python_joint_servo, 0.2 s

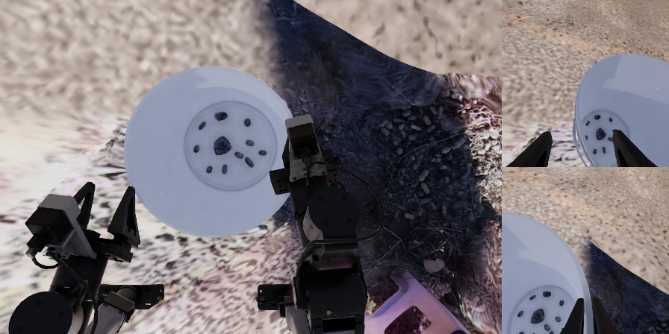R joints 5 92 114 -52 -3 -9, 447 -178 399, 85 14 -51, 22 -97 10, 10. L joints -27 85 119 -64 -15 -18, 354 98 446, 87 -15 -47, -10 -99 14, 60. Camera 428 -104 948, -7 -1 -100, 0 -100 1
right.servo_j([0.089, 1.614, 1.997, -0.909, -0.056, -0.159])
right.gripper.move(0.010)
left.servo_j([-0.479, 1.477, 2.085, -1.109, -0.258, -0.314])
left.gripper.move(0.060)

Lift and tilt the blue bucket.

right.servo_j([0.267, 1.475, 1.872, -0.805, 0.046, -0.216])
right.gripper.move(0.000)
left.servo_j([-0.441, 1.292, 1.941, -0.963, -0.029, -0.256])
left.gripper.move(0.061)
